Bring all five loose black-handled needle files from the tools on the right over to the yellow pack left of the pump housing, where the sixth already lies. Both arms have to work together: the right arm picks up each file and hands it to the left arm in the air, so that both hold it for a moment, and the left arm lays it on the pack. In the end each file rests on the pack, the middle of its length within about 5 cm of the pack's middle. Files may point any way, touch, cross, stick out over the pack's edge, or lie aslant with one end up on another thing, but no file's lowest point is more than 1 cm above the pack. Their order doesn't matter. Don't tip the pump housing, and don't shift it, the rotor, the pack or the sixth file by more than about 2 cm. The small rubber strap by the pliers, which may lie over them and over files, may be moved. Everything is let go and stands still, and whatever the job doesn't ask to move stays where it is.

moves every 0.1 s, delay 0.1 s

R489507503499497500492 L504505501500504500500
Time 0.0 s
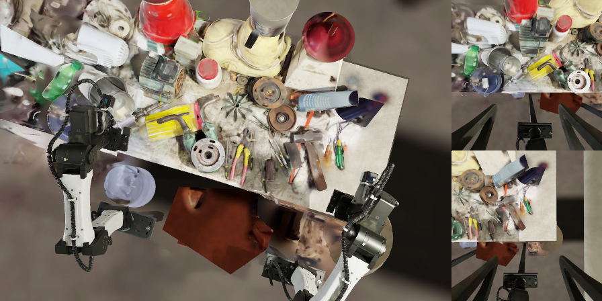C582 R594788258513590542596500471094 L424786310513588545596500473094

R478513505499494500492 L507510502501507501500
R460524509497490501482 L513518504502513501491
R449527511498489500486 L518522505504519501491
R443528513500488500479 L523523507506525501487
R442529514501489500486 L528522508508529500492
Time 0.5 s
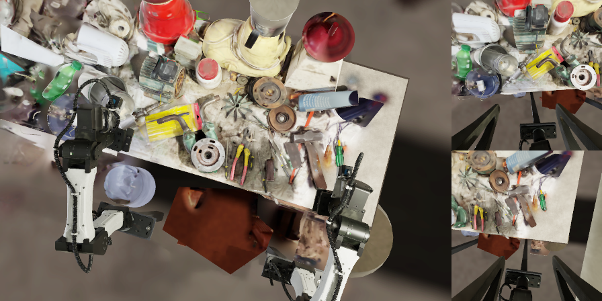C582 R579798261504593536599501486070 L426794310514590541593502464084

R443530516501490500478 L532523510509531500488
R443530518502490500485 L533525510510533500492
R446535519502491500480 L534525511510533499488
R449543520501492500487 L534525511510534499492
R457555519500494500485 L533523511510533498489
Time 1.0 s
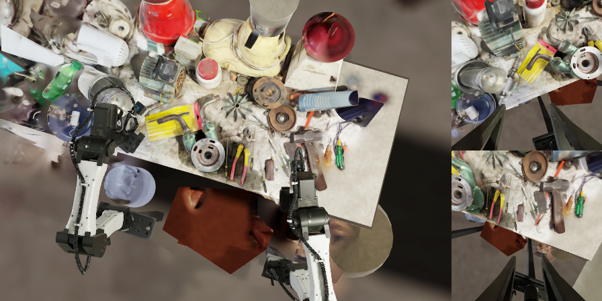C582 R553812264494594532600503509036 L435808312525590536575506434066

R463561519500495500491 L533525511509532498492
R475561517502498501493 L530525510507529498491
R483559517504499501500 L528523509506526498495
R491546515506501501500 L523516507505521498495
R494535515506501501500 L519512505504518498500
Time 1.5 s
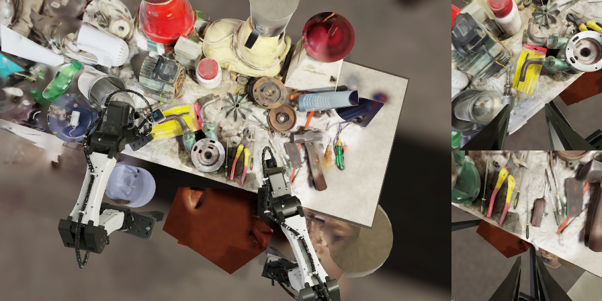C582 R541838266492596525598503518022 L443818315534588533551512415052

R495517514507501501500 L515507502502513497500
R497507512506501501500 L512505500501509497500
R498501507504501500500 L510504498500506497500
R499501504 L509504497499505497500
R500502501 L508503496499504497500
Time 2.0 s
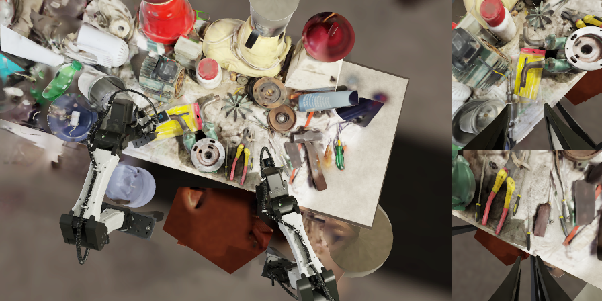C582 R539844269490595531598504518022 L446820317536587533542516411050

R501502500 L508503496499504497500
R501503500 L507503497498504497500
R501503499 L505502498499503498500
R501502499 L502501499
R501502499
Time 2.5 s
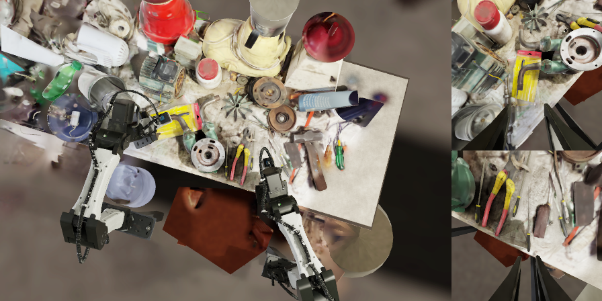C582 R539845270491594532598503518022 L448821316540587530539514409050

hold
hold
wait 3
R500503499499500500500
R500506499498500499500
R500506499
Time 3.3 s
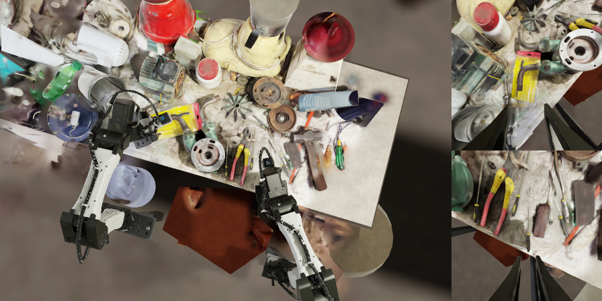C582 R540845269492595531598503517022 L448821316540586530539514409050

R500507500497500499500
R499506500497500500500
R499505500
R499504501498500500500
R499504501498500500500
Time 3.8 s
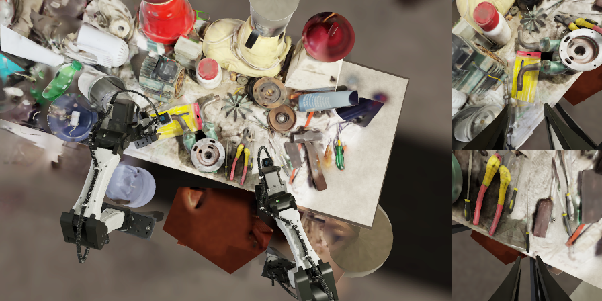C582 R540849269493596527598502517022 L448821316540586530539514409050

R499504501
R498504502498501500500
R498504503498501500500
R498503503
R498502503499500500500
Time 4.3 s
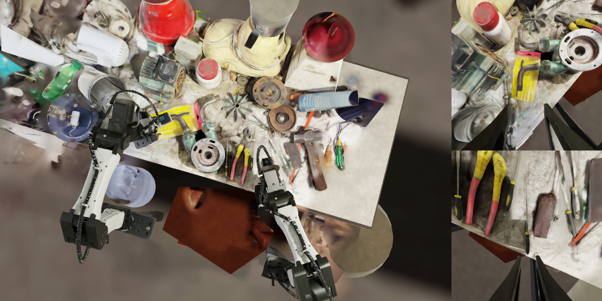C582 R540852268495597522599502516022 L448821316540586530539514409050

R497501504499500500500
R497501504
R497502504498500500500
R497502505
R497500506499500500500
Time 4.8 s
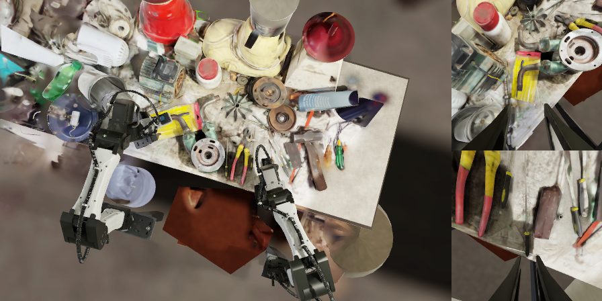C582 R540855267496598519599501516022 L448821316540586530539514409050

R497500506
R497500506499500500500
R496499507
R496500507499500500500
R496500508499500500500
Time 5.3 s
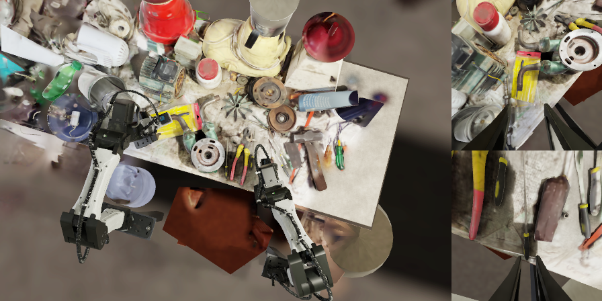C582 R541859266497599515599501516022 L448821316540586530539514409050

R496498509
R496499508499499500500
R496500508
R496499508499499500500
R497500507
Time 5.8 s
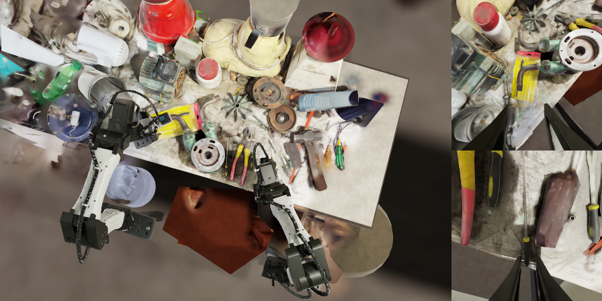C582 R540861267498599512599500516022 L448821316540586530539514409050

R497502506498499500500
R500500500500500500500
R500500500
hold
hold
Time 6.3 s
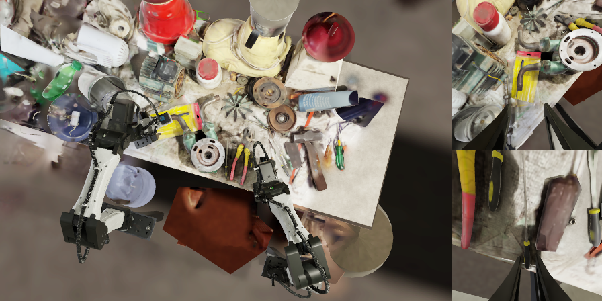C582 R540861268498599512599500516022 L448821316540586530539514409050

R500502499500500500477
R500503499500500500477
R501493498499498501493 L507500495504505501500
R501483496498497503500 L515501491507510501500
R500466496497493506500 L526501485514519503500
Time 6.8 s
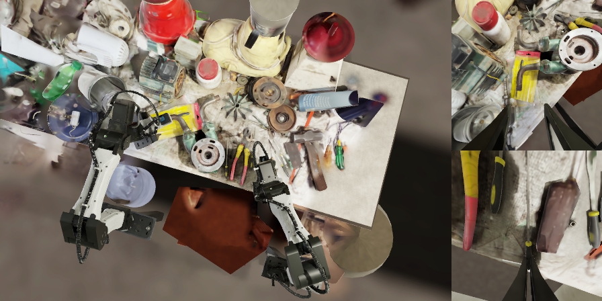C582 R540861268498599513599500516005 L449822315540587529537514408050

R497448498497489510500 L535499484521526503500
R489433502496484517496 L540498483526530504500
R480427502496479522496 L543497484529532504500
R470441496493474526496 L544495487530533504500
R463456490490470528496 L545495488531533503500
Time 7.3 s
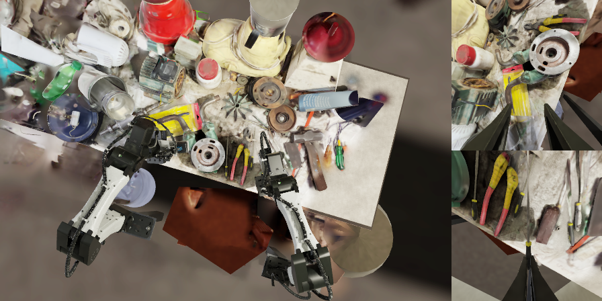C582 R538845274484598512595512528005 L463825302548583530502533406050

R458471489488469529496 L545495489531533503500
R454483492487469530496 L545494487532533503500
R453487493488470531496 L546493487532533502500
R453484494489470532496 L547492487532533501500
R455480495491473531496 L545492489531531501500
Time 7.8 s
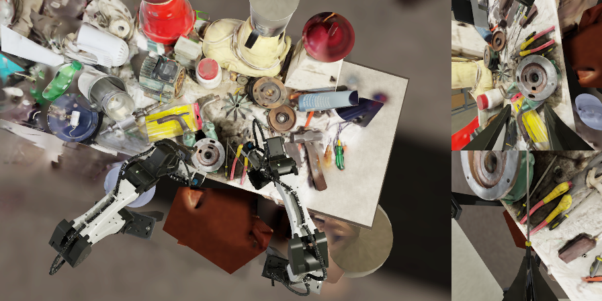C582 R524840276456590493573540555005 L480827292558576530460558429050

R458479495492475529496 L543492490529529501500
R466479491492480524496 L535494495524523501500
R471479488492484521496 L528498498519518501500
R480480485492489516496 L518499503513510500500
R486481486493493512496 L512499505509506499500
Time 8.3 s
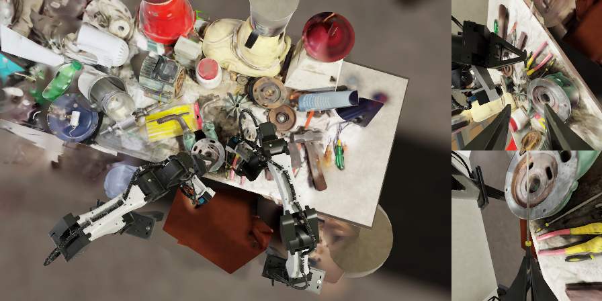C582 R513839279441577476547557568005 L493826285566569528440572464050

R491482487494496509496 L508499506506502499500
R492484489494497508496 L506500505504501499500
R492485489494498507496 L506500505503500499500
R492485490494498507496 L506501505503500499500
R493487490494499506496 L505500504
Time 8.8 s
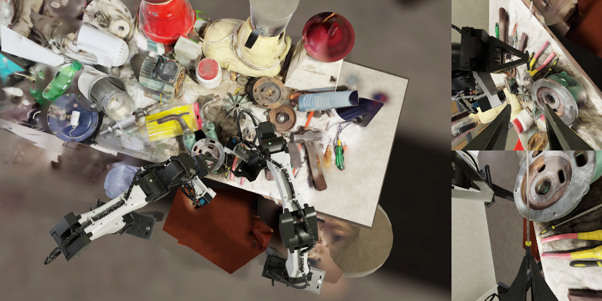C582 R512838278439574473541559569005 L494826286567568529439573470050

R495491491494500504496 L503500503
R498495492495500502496 L501499501
R499498495497500501496
R500499498
hold
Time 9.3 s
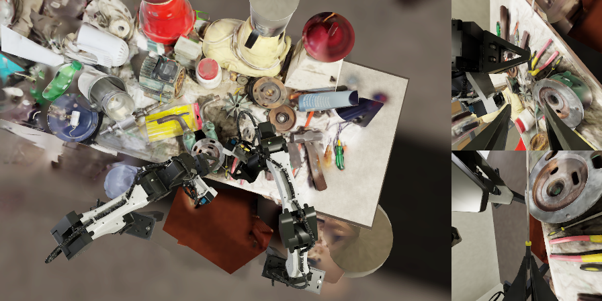C582 R510835276435570469538565566005 L495825287568567531440575471050

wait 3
L495507511498497502500
L490513523497493504500
L487517530496491505500
L486515533496490504500
L492504523498493502483
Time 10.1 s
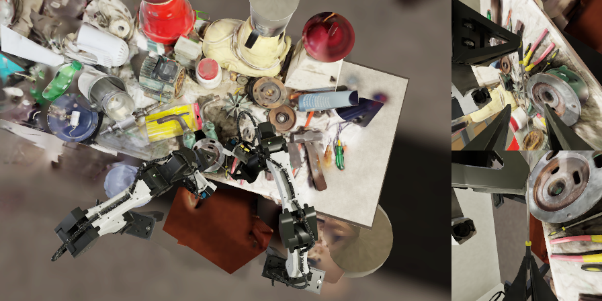C582 R510835276435569468538565566005 L492831292562571532438570464050

L498496513500497500483
L503490508501499498491
L503489507
L503489507
L503489507
L503489507501499498466
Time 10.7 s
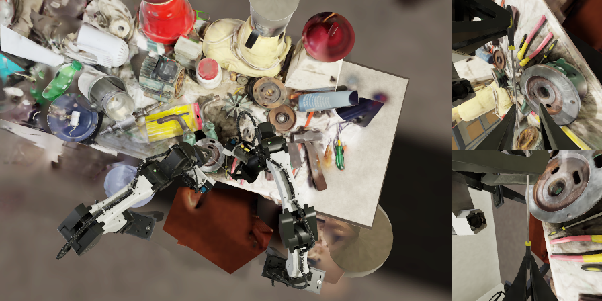C582 R510835276435569468538565566005 L490834295559573533438568461034

L502492505501500499466
L501497501500500500486
L498503498
L498503498
L498503498
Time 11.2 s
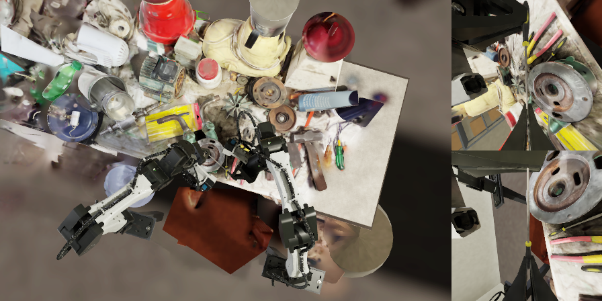C582 R510835276435569469537565566005 L491831297561571535440570461001

L499503498
L499503498
L498503498
L499503498
R501501501500500499522 L498503498
R501501500500500499522 L498503498
R501501500500500500516 L499502498
L501499500
L502497502
L502498502
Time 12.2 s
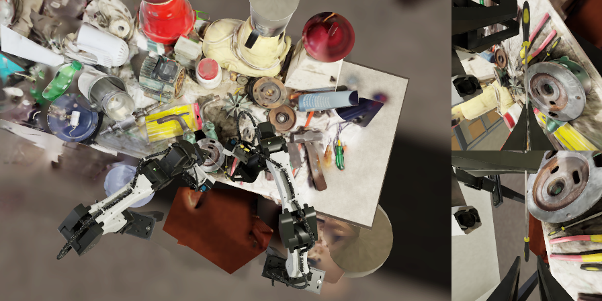C582 R510835276436570469538564566025 L490832296559573534438568461001

R505494502 L502497502
R511489505500501500500 L502498502
R523485507502503496500 L487500504496488496499
R536484507502505493500 L473503506491478495499
R550490503504508486500 L451505509488467493499
R558491500508510481500 L435505509487461493499
R561489498512512477500 L426506508486459493499
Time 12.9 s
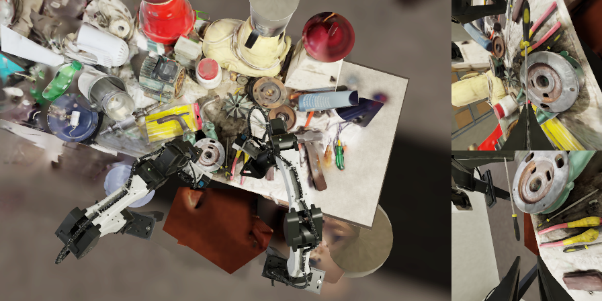C582 R521834280439575475547559566025 L482833299555573540450567445001

R563490498514513475500 L425509505485459494499
R563496504516514474500 L424512504484461494499
R565502507516516473500 L424513503484463494499
R562514508516516472495 L423512504486467495499
R560521510517516472495 L425511503488471494499
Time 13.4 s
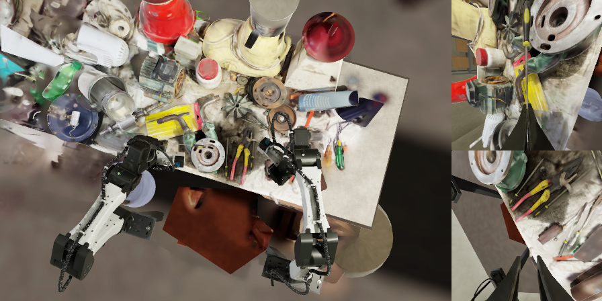C582 R543834279461592494570534563024 L451832307537575556494561421001

R548531512516515475500 L427520504485475494499
R539537515516514478500 L428528505483476494499
R527535517515511482500 L458547501475488495499
R519530518515509486500 L487558499470499495499
R513519521515507490500 L511550499474507495499
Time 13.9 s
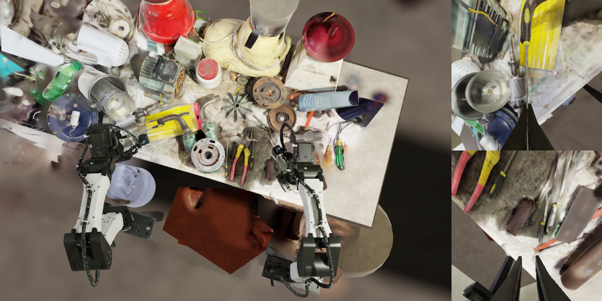C582 R557850276486599504584510554021 L420844312518586548531542414001

R509513519513505492500 L515536498481507495499
R505505517511504494500 L513515498490506496499
R504500513508503496500 L511503497496505496499
R503498509506502497500 L509498496498504497499
R503498507505502497500 L509498495498504497499
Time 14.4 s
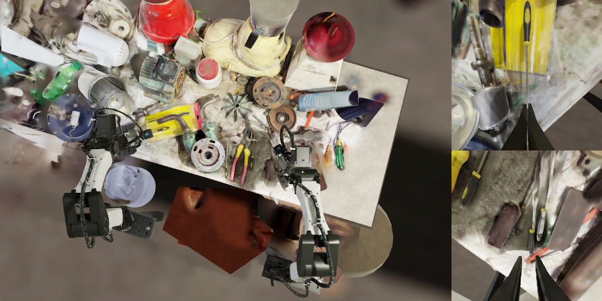C582 R559855280491599513586501551021 L421857312521593529529523407001

R503498505504502497500 L508498495498504497499
R503498505504502498500 L508498495498504497499
R502498503503501498500 L507498495498504498499
R501497503503501499500 L506499496498503498499
R501496502 L503500496
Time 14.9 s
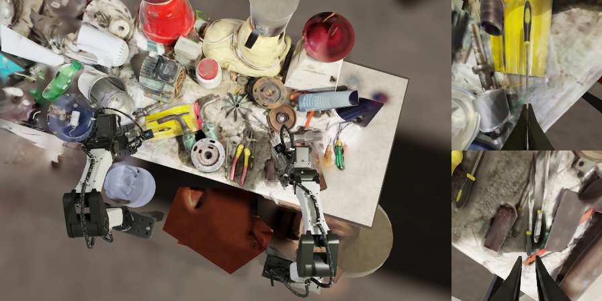C582 R559856281493599515587498550021 L423856312523593529527522406001

R500496502 L501500498
R500495501
R500496501
R500498500
hold
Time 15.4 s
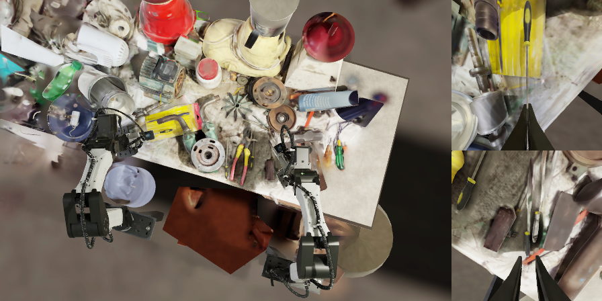C582 R559855281494598517587497550021 L424856311525593527526521406001

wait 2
R499505500498500500500 L509503502
R499510500497500500500 L519506504500498501499
R499513501496500500500 L527506506
R498517501494500500500 L529506510501496501499
R498521501493500500500 L525503514502494502499
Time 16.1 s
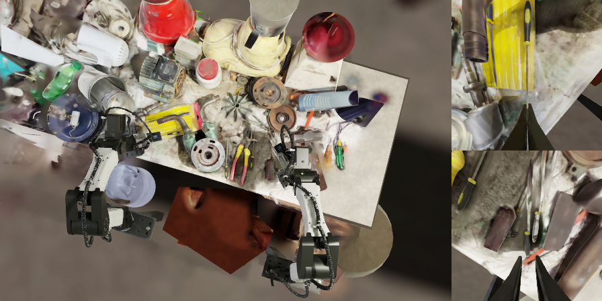C582 R559855281494598517587497550021 L432857310527593524522518404001

R498522502493500500500 L524501518503493502499
R499517504495500500500 L524499521504493503499
R499514506496500500500 L525500520504493503499
R499512507497500500500 L519505518503492506499
R499512507497500500500 L513510517502492508499
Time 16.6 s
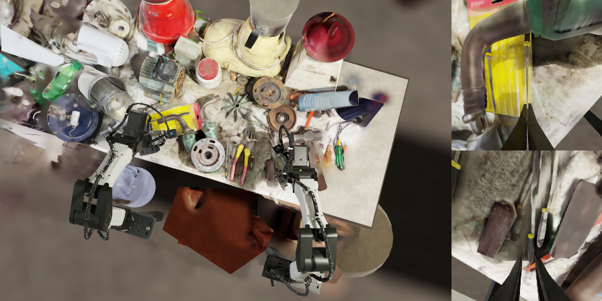C582 R559860280494599511587500550021 L444858313527594522521517404001

R499510506497500500479 L503509514503492508499
R499509506498500500479 L497505512504492506499
R499507506498500500494 L494501511504493504499
R499507505 L493501510504494504499
R499507505 L494501509504495504499
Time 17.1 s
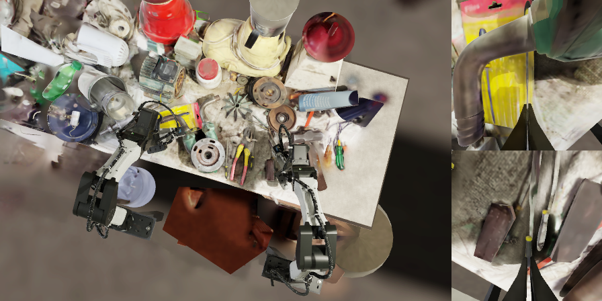C582 R559861280494599510587500550005 L448860315523595522524516404001

R499507505 L494501509504496504499
R499498503497499501496 L495501507503496503514
R500490499496498503496 L496501504502498502511
R499475497496497505496 L496489499504500500508
R498464494494496507496 L496475495507502498500
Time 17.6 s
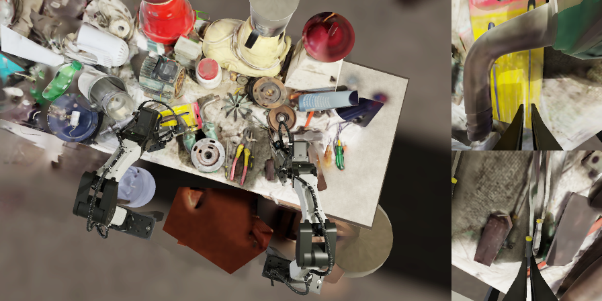C582 R559860284494599512587500550005 L446860317519595526527520406012

R490454489492493512496 L492453487509510498500
R484446485490491516496 L488436479510518499500
R469448481488488521496 L499437466511529500505
R457454476487486524496 L513444458511537501505
R445469471485485526496 L538460454513543500511
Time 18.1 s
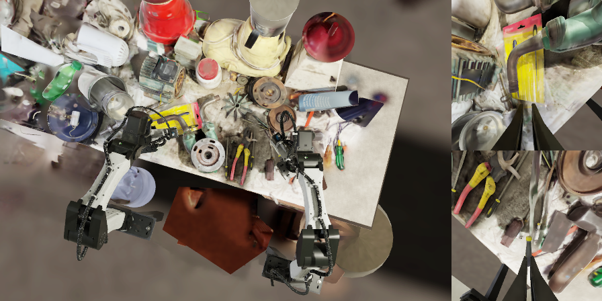C582 R555843287482598508582511556005 L444841315523589539515536408015

R437481469483484527496 L556472453515546499508
R431491470482484527496 L566484454517546498512
R431494474482485527496 L566493455517544498509
R434493476484487527496 L566494461519543497513
R436490479485487527496 L567489466522542495509
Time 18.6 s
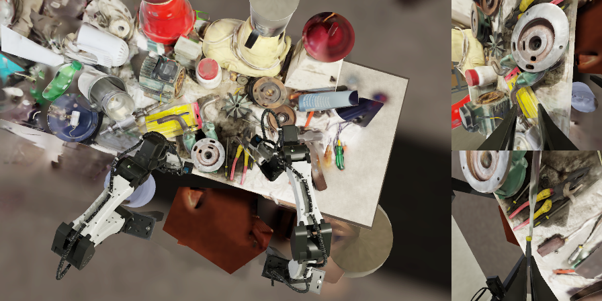C582 R533838282457590490565538566005 L466832299543582538467553422033

R444488480486489525496 L564486471523539494511
R450488482487490523496 L560487473523537494507
R461489483488493519496 L547491480519529496507
R469489484490494516496 L536495485516523497500
R480490486491496512496 L520496492511515498500
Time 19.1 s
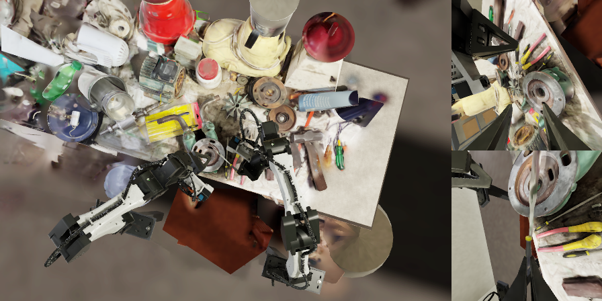C582 R514837279442578476546556569005 L490828287562572531441569458048

R488491488492498509496 L510495497508509498500
R493492489493499507496 L504496500505506498500
R495494489493499506496 L503497499504504498500
R496494490493499506496 L502498499503504498500
R496494490493499506496 L502498499502503498500
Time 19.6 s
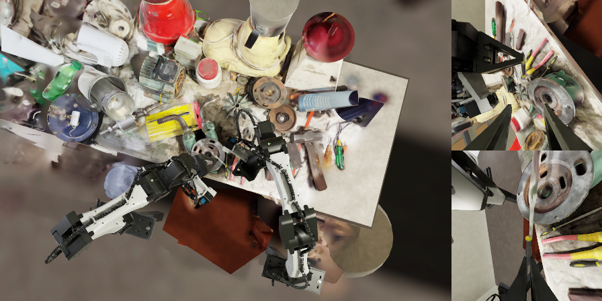C582 R511836279439574474541559569005 L493827286565569531439572467048

R497495491494499505496 L501500498502503499500
R498496493495499503496 L500501497
R499497496497500502496 L499502497
R500499498 L499501497
L500499497
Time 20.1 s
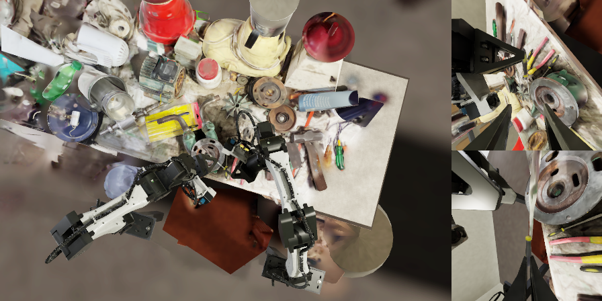C582 R510835276435570469538565566005 L494828286566568531438573471049

L501498497
L501497498
L500497498
L500497499
L500498499
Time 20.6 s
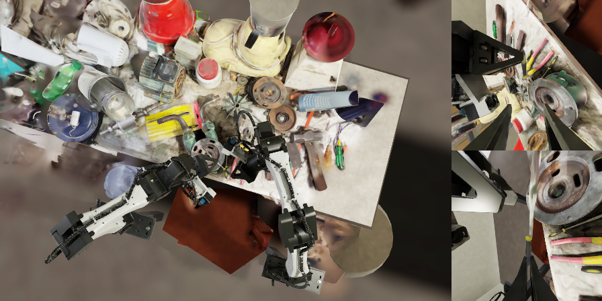C582 R510835276435569469537565566005 L494827286567568531439573471049

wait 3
L494505515498495501500
L489509530497490503500
L486512540496488504500
L487514543496487505500
L495505531498492502485
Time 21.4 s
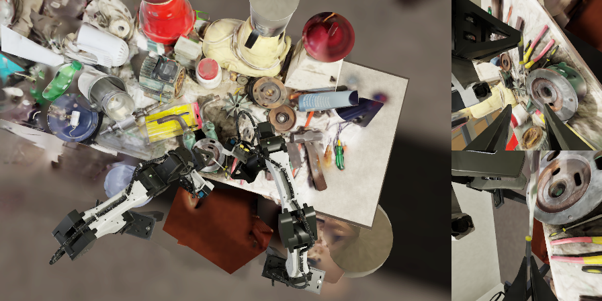C582 R510835276435569468537565566005 L490830291563570534440572465049

L502497518500496500485
L504494510501498499491
L505494509
L505494509
L505494509
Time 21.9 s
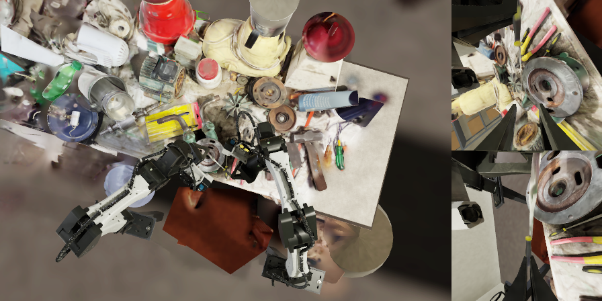C582 R510835276435569468537565566005 L488833297559572536440569460034

L504495508500499499465
L502497506500499500465
L500500503500499500487
hold
hold
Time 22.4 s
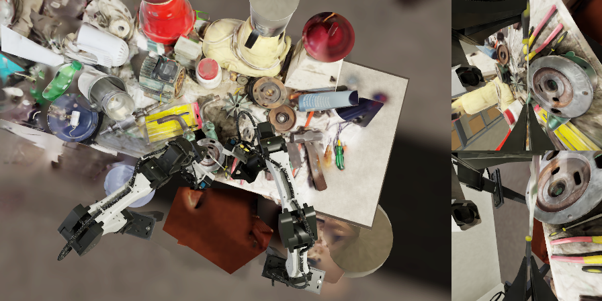C582 R510835276435569468538565566005 L489831299560571536441570460002

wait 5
R500500500500500500522
R500500500500500500522
R500499500500500500516
R500499500
hold
hold
R506494503
R512488506501500499500
R524484510502503495500 L486502501496489498498
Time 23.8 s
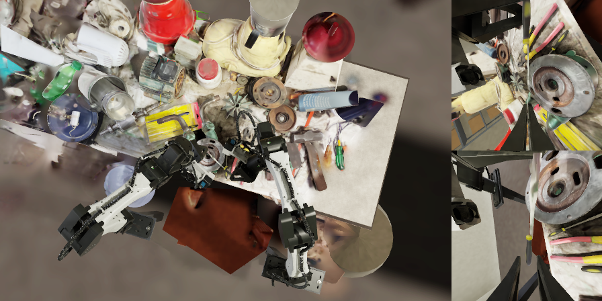C582 R510835276435569469538565566025 L489831299560571537441570459002

R536482514503505492500 L472504502491478496498
R548488514505510486500 L451508501488468494498
R555491514507513481500 L434512497486462494498
R558492513510515477500 L425516492485461494498
R559492515512517475500 L424519490483461494498
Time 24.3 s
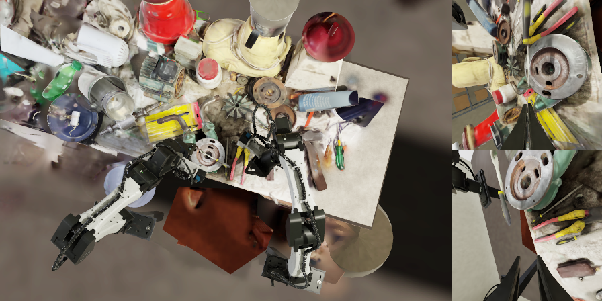C582 R522834282441577477550558565025 L479830302554570546459570442002

R559496519514518474495 L424522488483463494498
R560500522514519473495 L425523487483466494498
R559511523515520472495 L424523489485470494498
R557518524515520472500 L424522491487474494498
R547529523515518475500 L426534493482476494498
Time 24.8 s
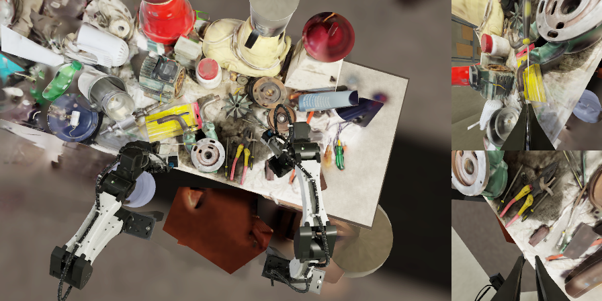C582 R545836286467594497578529555019 L445831305532571563507564424002

R539534524516516478500 L430545495477478495498
R527533523515513482500 L458560497468489495498
R519528524515511486500 L484569499461499494498
R512517525515508490500 L505552503468506493498
R508512524514506492500 L509532506479506494498
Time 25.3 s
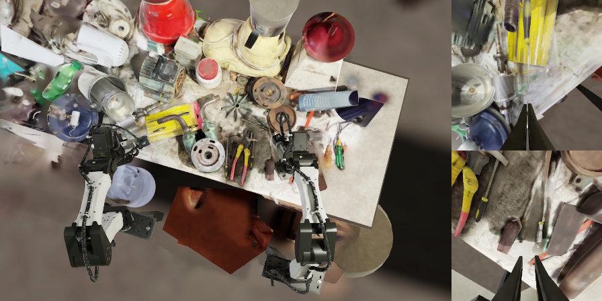C582 R556853286489599505589507544019 L419851309516589542535534413002

R504504520511504494500 L509511500490505495498
R502498518509503496500 L509505493493505495498
R502495515508502497500 L509503487495505495498
R503496512506502498500 L509503487495505495498
R502496510505502498500 L508504486494504496498
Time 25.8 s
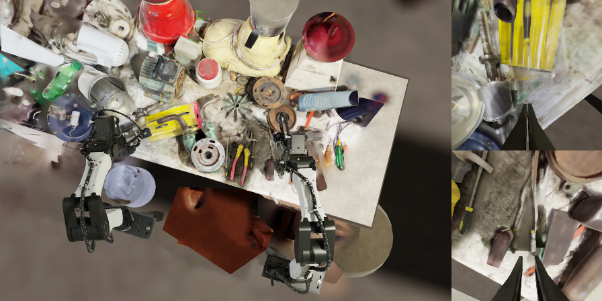C582 R557856289493599512591502542019 L420855313518592534534526410002

R502496510505502498500 L508504486494504496498
R502496508504501498500 L507503488495504497498
R501496506503501499500 L505503491496503497498
R500497504 L503502494498502498498
R500497502 L501501497
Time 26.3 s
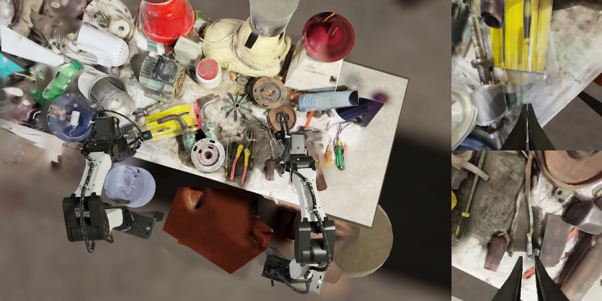C582 R557856291495599515592499540019 L422856311522593530532522408002

R500497501
R500497501
R500497501
R500497501
R500497501
R500497501
R500497501
R500497501
R500498501
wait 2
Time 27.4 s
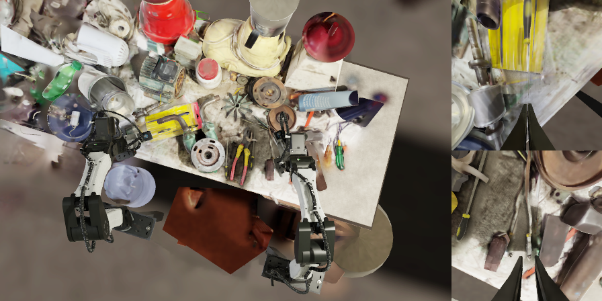C582 R557855291495599516592498540019 L422856310523593529531521407002

hold
R500502500 L508503502
R500505500499499500500 L517506505
R500508500498499500500 L525506508
R501511501497499499500 L528506512
R501513501497499499500 L526504515501497502498
R501516501496499500500 L525500519502495502498
R500520499495499500500 L525497523503495503498
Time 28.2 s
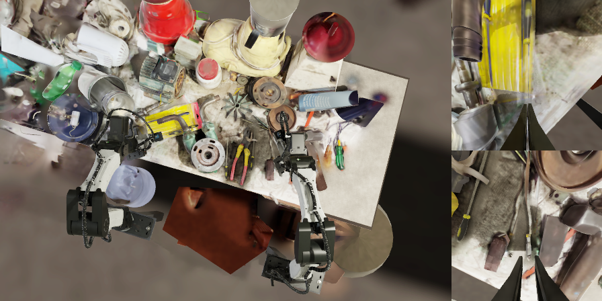C582 R557855292495598517592498540019 L432859309526593524528517405002

R500524499493499500500 L526495526504495502498
R501526499493499499500 L526496525504495503498
R501526498493499499500 L525498523504495503498
R501524497493499499500 L519502521503494506498
R500522497494499500500 L513506519502494508498
